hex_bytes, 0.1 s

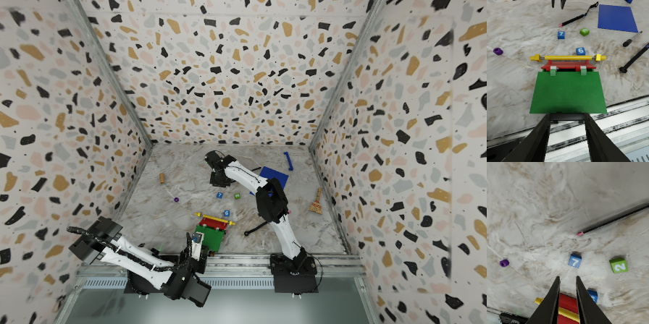R -103 777 488, -21 96 19, 98 21 -1, 22. L -146 782 182, 19 64 74, 97 -1 -24, 47. Camera 872, 3 76 64, 100 -4 0

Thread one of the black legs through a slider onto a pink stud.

85E83A8098097E48ECC2A800800800800800800F83
